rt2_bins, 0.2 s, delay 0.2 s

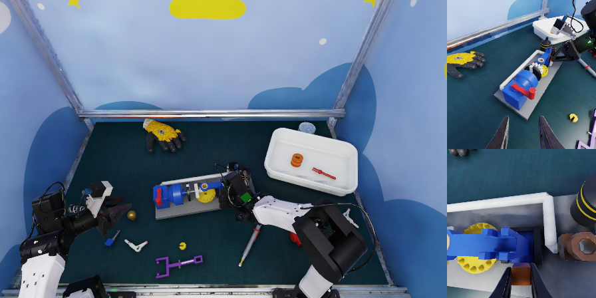R 341 -74 59, 61 29 -74, 17 -96 -24, 18. L 233 235 198, 65 -66 -38, -71 -70 -1, 32. Camera -125 -58 883, 64 -1 -77, -1 -100 0

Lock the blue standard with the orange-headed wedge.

0 128 130 128 110 125 127 255 128 128 128 128 128 128 168
